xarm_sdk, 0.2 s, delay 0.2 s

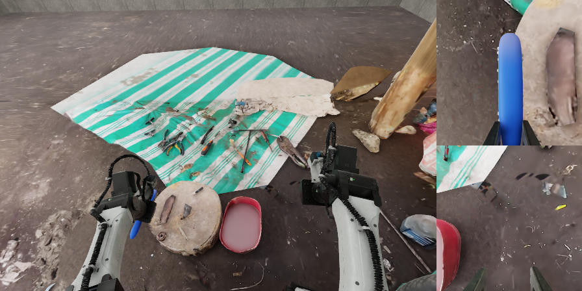R 264 -282 234, 45 -6 -89, -14 -99 -1, 40. L 312 261 127, 43 6 -90, -28 -94 -19, 20. Camera -41 4 813, 68 -3 -73, -7 -100 -3
right.set_servo_cartesian([263.8, -281.9, 234.3, -179.6, -27.3, -8.0])
right.set_gripper_position(364)
left.set_servo_cartesian([312.4, 261.4, 126.8, -168.2, -22.7, -21.1])
left.set_gripper_position(181)

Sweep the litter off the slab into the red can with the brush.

right.set_servo_cartesian([264.0, -281.9, 234.5, -179.6, -27.3, -8.0])
right.set_gripper_position(361)
left.set_servo_cartesian([285.0, 257.0, 80.0, -166.8, -16.8, -17.6])
left.set_gripper_position(0)
